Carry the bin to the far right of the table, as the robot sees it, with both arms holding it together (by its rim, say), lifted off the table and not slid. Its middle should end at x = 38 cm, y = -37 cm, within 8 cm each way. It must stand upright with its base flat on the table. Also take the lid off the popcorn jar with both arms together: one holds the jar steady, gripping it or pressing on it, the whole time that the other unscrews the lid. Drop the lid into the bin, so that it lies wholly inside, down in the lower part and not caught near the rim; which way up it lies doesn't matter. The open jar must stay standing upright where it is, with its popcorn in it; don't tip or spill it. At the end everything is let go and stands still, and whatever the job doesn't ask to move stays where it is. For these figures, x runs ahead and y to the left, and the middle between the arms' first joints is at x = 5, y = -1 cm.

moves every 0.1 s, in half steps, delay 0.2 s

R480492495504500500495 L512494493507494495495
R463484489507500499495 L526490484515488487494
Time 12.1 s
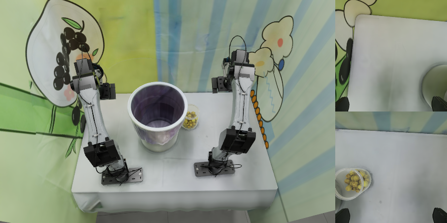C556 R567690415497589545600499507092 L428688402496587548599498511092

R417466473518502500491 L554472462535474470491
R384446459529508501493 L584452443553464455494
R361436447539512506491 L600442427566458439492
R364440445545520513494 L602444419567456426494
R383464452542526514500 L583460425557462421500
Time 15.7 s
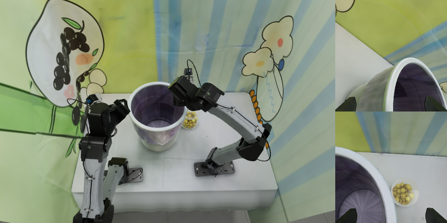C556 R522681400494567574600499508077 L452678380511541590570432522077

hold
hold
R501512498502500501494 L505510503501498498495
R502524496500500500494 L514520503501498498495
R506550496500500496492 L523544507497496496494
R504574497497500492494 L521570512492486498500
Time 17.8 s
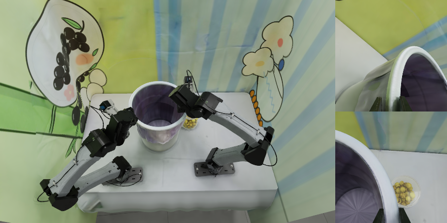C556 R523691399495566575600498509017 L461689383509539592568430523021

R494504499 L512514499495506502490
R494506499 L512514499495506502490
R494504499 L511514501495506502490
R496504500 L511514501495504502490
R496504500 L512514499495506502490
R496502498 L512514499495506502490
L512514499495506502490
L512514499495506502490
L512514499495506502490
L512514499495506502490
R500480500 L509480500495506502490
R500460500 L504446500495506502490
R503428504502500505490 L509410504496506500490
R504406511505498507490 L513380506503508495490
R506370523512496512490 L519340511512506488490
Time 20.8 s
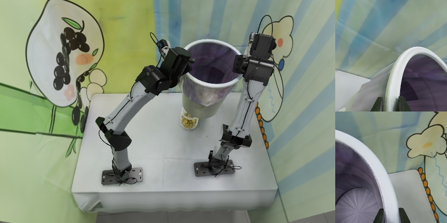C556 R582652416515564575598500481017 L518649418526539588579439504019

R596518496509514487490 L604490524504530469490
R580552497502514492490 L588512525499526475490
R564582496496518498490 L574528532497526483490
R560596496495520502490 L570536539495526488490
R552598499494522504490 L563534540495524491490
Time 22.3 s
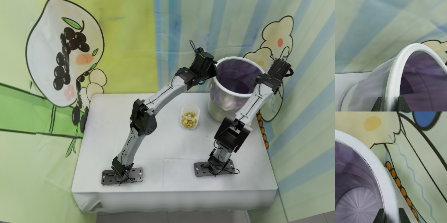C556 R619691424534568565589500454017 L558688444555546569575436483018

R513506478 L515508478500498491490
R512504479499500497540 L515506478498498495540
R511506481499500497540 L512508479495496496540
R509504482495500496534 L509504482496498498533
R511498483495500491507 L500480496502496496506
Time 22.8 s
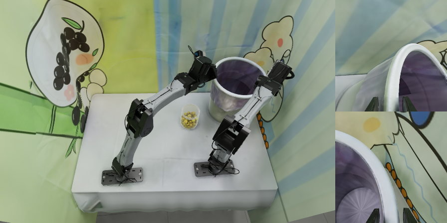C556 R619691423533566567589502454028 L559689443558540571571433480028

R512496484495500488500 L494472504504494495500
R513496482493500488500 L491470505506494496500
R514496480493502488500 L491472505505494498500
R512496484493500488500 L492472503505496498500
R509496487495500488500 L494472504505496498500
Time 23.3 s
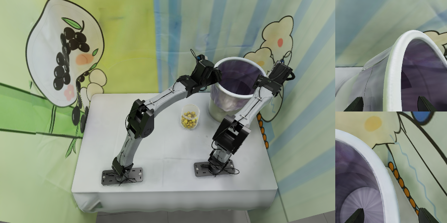C556 R619692423531566568589506454061 L561693440559543568571432482061

R505494489495500491500 L494470504506496496500
R502494492498500495500 L495472502506496496500
R501494494 L496478503
R499494497 L497478501
L498480499
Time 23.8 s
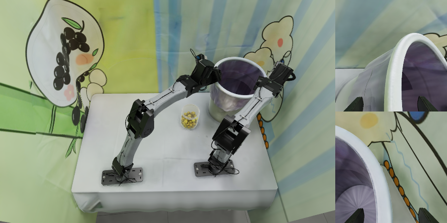C556 R620692422533567566589500455061 L561692440558543570572432483061

L499486497
L499488497
L499490497
L499490497
L498490499
L498492499
L498492499
L499494497
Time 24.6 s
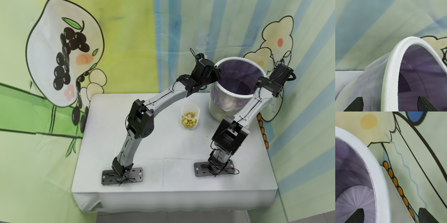C556 R620692421534566567589500455061 L561691441557542570571432482061

hold
hold
hold
L500504500
L500504500
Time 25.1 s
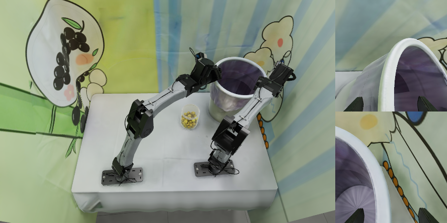C556 R620692421534566567589500455061 L560689440558541571570431482061

L500504500
L500504500
hold
L500504500
R499490502500500500509 L495498502499502502509
R499478502500502500509 L487490503499502502509
R496448503 L471472504
R498412508 L455450509
R471398515504498495500 L429430508516504503500
R440406517500496496500 L415422501531506509500
R395436511495494496521 L416468468540504513521
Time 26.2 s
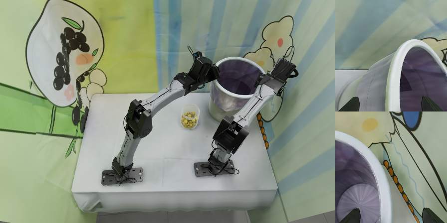C556 R619684420534568565589500454069 L556687441557542571572432483070

R367458504496494494521 L425526443541498520521
R349476490494492495510 L435596424537492525510
R345474480494492495500 L440634417534486526500
R348480483489488499500 L451656409535490537500
R352480497488484501500 L455660409535494551500
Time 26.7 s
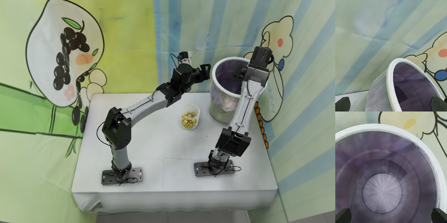C556 R589676421525572564594496467090 L540676431557514581569438462090

R354490511485482504500 L469664413526496570500
R351506523481480506500 L477666415517496584500
R353536524474480507500 L473658420505490580500
R353556519470480507500 L458652422499484571500
R377592511460484505500 L448656434498476555500
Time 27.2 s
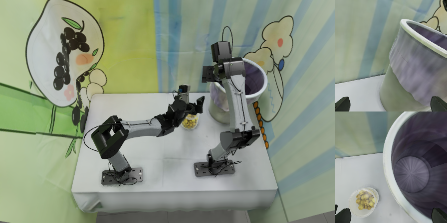C556 R554676419510582556599495490090 L535703410554515583582469452090

R396618507453486501500 L441660442498470541500
R432650511440488500500 L450672460501474530500
R455672516428486498500 L460690473503482526500
R478664523429488503500 L464676487504492524500
R497648525436488509500 L467654490504500524500
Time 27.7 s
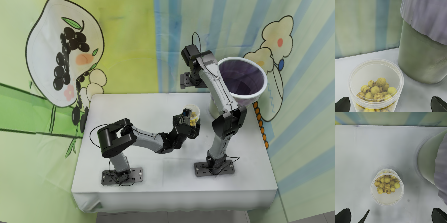C556 R533698421505596528600494503090 L531727397542523588591488460090

R505604518454490511500 L473612491505504522500
R502572510469490509500 L477590493501506525500
R494538504483490507500 L479568492498506526500
R493522501490492506500 L484554492496504522500
R496516503493494505500 L484548492495504520500
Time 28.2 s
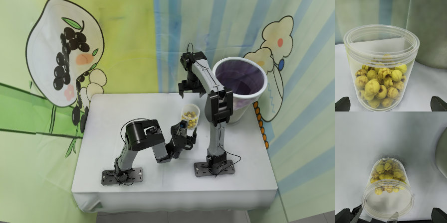C556 R533721425503600496600497507090 L529745396541519589591490460090

R499516502494496504500 L484548492496504518500
R498516504495496502500 L484548492496504518500
R498516504495498502500 L483548494496502518500
R499514502 L487538494496502513500
R499510502 L493520496498502508500
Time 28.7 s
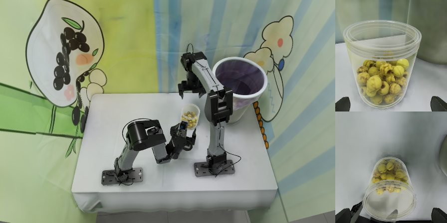C556 R532722425501600494600499509090 L528747395541520589591494459090

R500504500 L496512498
L498508499
hold
hold
hold
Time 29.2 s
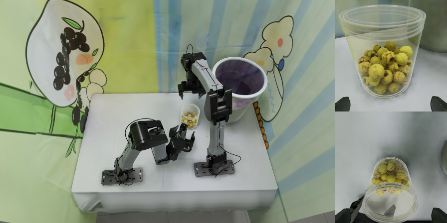C556 R532724425501600492600500510090 L527751395541524588591498458090

hold
R500512496496500498500 L504508511501496498500
R500526491492500498500 L506516521
R499548488486500497500 L515520543501490498500
R498562486481500497500 L527508562503486495500
R500560487481500497500 L535494564506488492500
R500552487485500499500 L530490557505490494500
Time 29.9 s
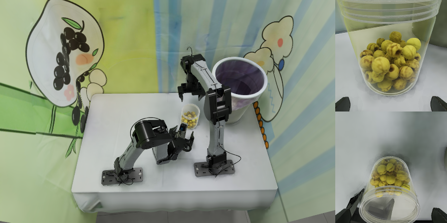C556 R532728424502599487600499509090 L526756398537525589592500461090

R498532490490500502500 L522490542504492497500
R500520491493500501500 L518488531504494497500
R498510495 L515490519
R499506497 L512492512
L510490512
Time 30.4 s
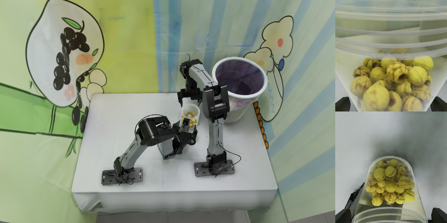C556 R532737422502598479600499509090 L530756406533523592594499467090

L511488510
L511488510
L511488510
L509490509
L506492505
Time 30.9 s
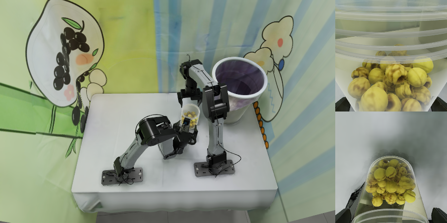C556 R532737422502598478600500509090 L530756407533522592594499467090

L505494504
L503496504
hold
hold
hold
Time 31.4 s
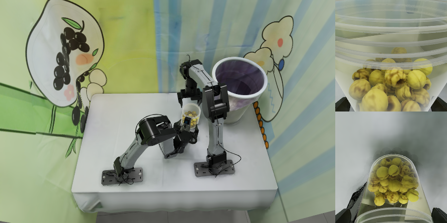C556 R532738422502598478600500509090 L531755408533522592594498467090

hold
hold
hold
R504498491 L500500500500500500486
R509498482 L500500500500500500486
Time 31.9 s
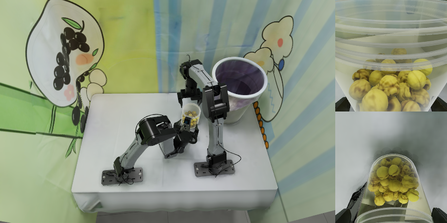C556 R532738422502598478600500509090 L531755408533522592594498467090

R508496484 L500500500500500500487
R503488490 L500502500500500500488
R501482494 L498502499500500500488
R501482494
R501482494
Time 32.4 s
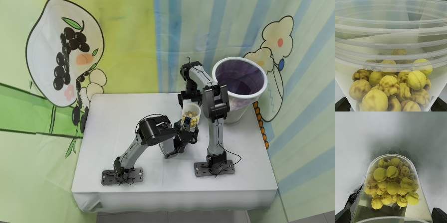C556 R533740421503597477600499510090 L532755408533522592594498467089

R501482494
R501482494
R500484496
R498484495
R497488496 L498504499
R499492497 L498504499
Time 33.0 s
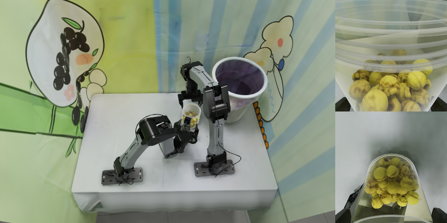C556 R533739421503598478600499509090 L532755408533521592594498467089

R498496499 L498504499
hold
hold
hold
R499500502500500500486
R501500503500500500486
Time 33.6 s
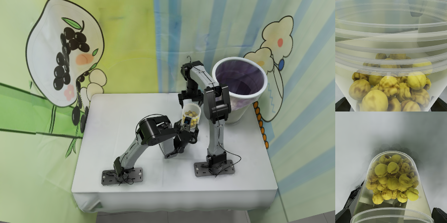C556 R533738420502598478600500509090 L532755408533521592594498467089

R498500504500492500487
R496500503500484500488
R494500504500464500488
R488498505500442500490
R483498503500416500490
R481500497499394497490 L501504498
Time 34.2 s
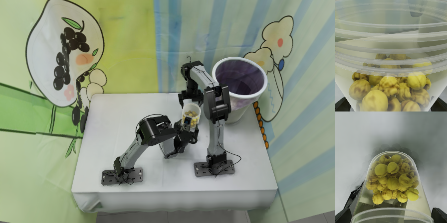C556 R533737420502598479599500511089 L531755408532521593595499468089

R485504490497380496490 L504506495496506498489
R486504484494372495490 L507506495496508498491
R486504478491380496490 L506502496498506499500
R487504476492390498490 L504500497
R490502480494412499490
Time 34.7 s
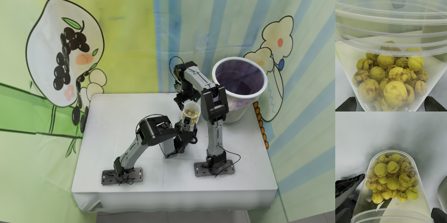C556 R530737421514598486580498560089 L531755408530521593595498469076

R491502482493432501490
R491504487494456499490
R492504489496472500490
R494504490497484501490 L497496501
R494504490497488501490 L497496501
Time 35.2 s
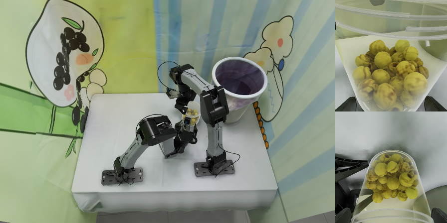C556 R529736418519598491548499588089 L531756408532522592595498467076

R493504492497492501490 L497496501
R493506492497492501490
R495506493497494501490
R495504493 L502496501
R495504496 L502496501
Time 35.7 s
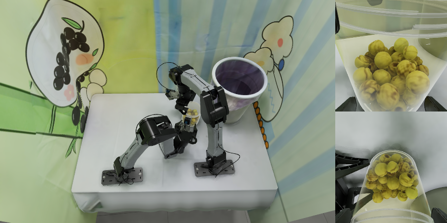C556 R529736418520598492543499590089 L531756407532522592594499467076

R495504496 L502496501
R495502496 L502496501
R497502496 L502496501
R497502496 L502496501
R497502496 L502496501
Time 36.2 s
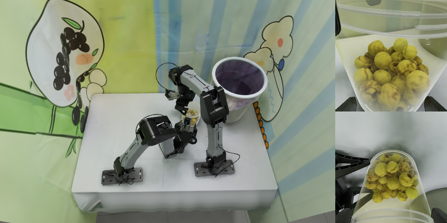C556 R529737418520598492542499591089 L531756407532522592594499467076

R497502496 L502496501
R497502496 L502496501
R497502496 L502496501
R497502496 L502496501
R497502496 L502496501
R497502496 L502496501
R498502499497512501490 L502496501501500498516
R499502502497522501490 L502496501501500498516
R505502512499550497490 L502496501499498497508
R511502528502574492490
R515502532498598490490 L502498501499496497500
R520502532497612492490 L501496503499492497500
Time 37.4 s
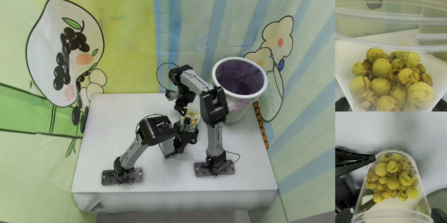C556 R528736416519597487549502587089 L531756407533522592594499467092

R521502530501618494490 L501496503499490497500
R520502528503622495490 L498494504500488496500
R520502523504622495490 L497490505503488495500
R522504520502622496491 L498492504502490496500
R521508512500620496491 L498494504502492496500
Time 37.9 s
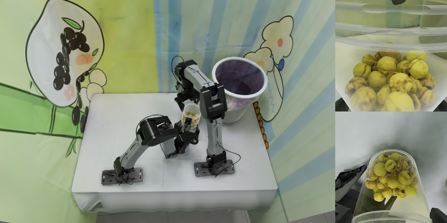C556 R531736419510596475590502543086 L532756407530523593595500469093

R525510508500618496490 L501494503500494496500
R522506504502608496490 L503492504501496494500
R517506502501596498490 L501492507500496496500
R513506504499576497490 L498494508
R509508504496564498490 L498494508
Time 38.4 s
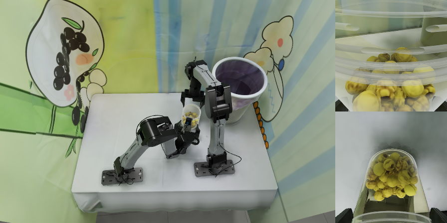C556 R535737419495597474599501483085 L532756407528523593596499471093

R506508505496544498490 L499494506
R504508506498534499490 L499494506
R503508508498528499490 L499494506
R503508508498526499490 L499494506
R503508508498524499490 L499494506
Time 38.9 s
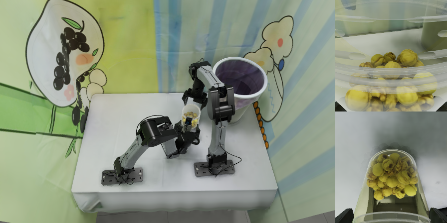C556 R537737419490597476593500463084 L532756407527523593596498472093

R503508508497524501490 L497494505
R501508507497522501490 L498494504
R501508507498522499490 L497494505
R500506504498518499490 L498494504
R499506502496512498490 L498494504
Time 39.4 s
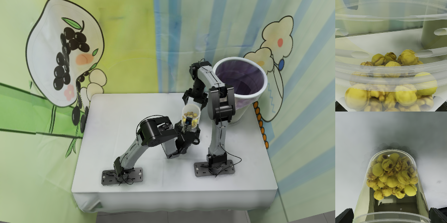C556 R537737419489597476591500459084 L532756407527523593596498472093

R500506500496510498490 L498494504
R499506502498508499490 L499494502
R498506504498508499490 L499496502
R499506502498508499490 L499496502
R499506502498506499490 L499496502
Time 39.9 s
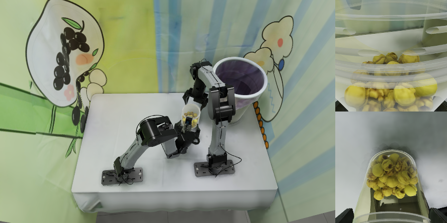C556 R537737419488597477589500455084 L532756408527523593596498473093

R499506502498506499490 L499496502
R499506502498506499490 L500496500
R499506502498506499490 L502496501
R499506502498506499490 L502496501
R499506502498506499490 L502496501
R499506502498506499490 L502496501
R499506502498506499514
R499506502498506499510
R500506500498504499507
R513506504502496492500 L507500490
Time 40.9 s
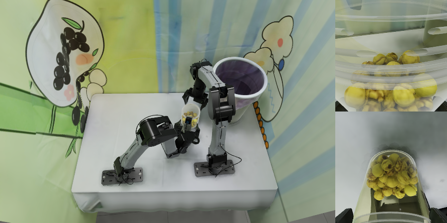C556 R536737419486596477588501452088 L531756409526523594597499474093

R515506505502494492500 L510500489
R515506505502494492500 L510502489
R513506504502494492500 L510502489
R513506504502494492500 L509502491
R513506504501496494500 L506502492
R511504505501496494500 L505502494
R507502504 L500510496
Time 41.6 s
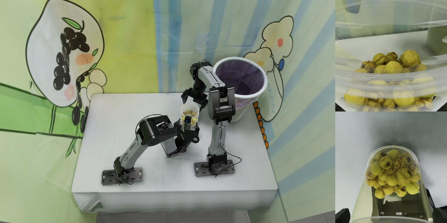C556 R535737419485596476587502450092 L531755409525522594597498475093

R503498504 L497514496
R501496503 L497514496
R501496503 L497514496
R499496502 L496514498
R499496502 L496512498
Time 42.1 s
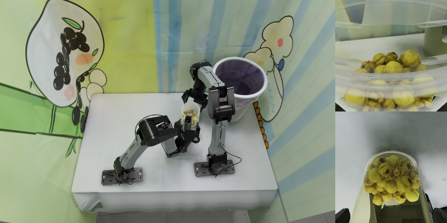C556 R537738419487596476588499452092 L532754409526521594597497474093

R499496502 L496512498
R499496502 L496512498
R499496502 L496510498
R498496504 L496510498
R496496503 L496510498
R498496504 L496510498
R498496504 L496510498
R498498504 L496510498
L496508498
L496508498
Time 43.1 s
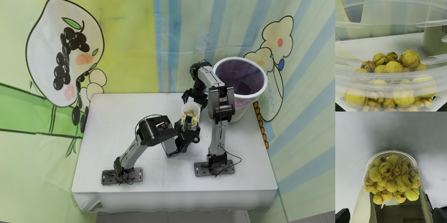C556 R537738419488596476588499452092 L532754409526522594596497474093

L496506498
L496504498
hold
hold
hold
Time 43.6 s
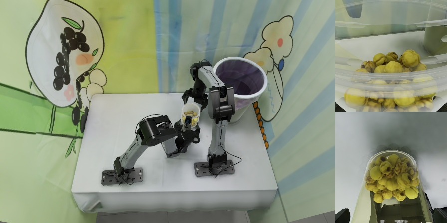C556 R537738419488596476588499452092 L532755409526522594596498474093

hold
L499504502
L501508503
L501510503
L504508502
L504508502
L504508502
L502506501
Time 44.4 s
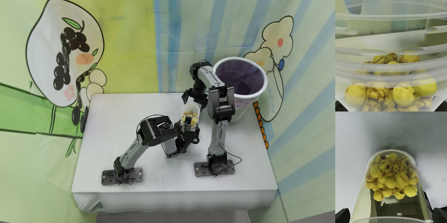C556 R537738419488596476588499452092 L531756409526522594596498474093

L502506501
L501506503
L502506501
L504506502
L504506502
L504506502
L502504501
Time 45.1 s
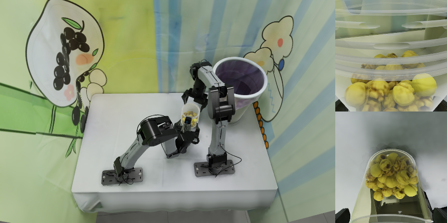C556 R537738419488596476588499452092 L532756409526522594596498474093

L503504499
hold
hold
hold
hold
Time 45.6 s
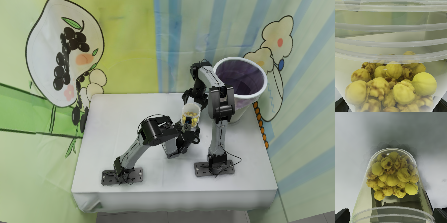C556 R537738420487596476588500452092 L532757409526522594596498474093

R500498496 L500500500500500500483
R499494493 L500498500500500500483
R499496493 L500500500500500500485
R499496493 L500500500500500500485
R499496493 L500500500500500500485
R499496493
R501496494
R499496493
R501496494
R501496494
R500496496
R500496496
R500496496
R500498496
R500498496
R500498496
hold
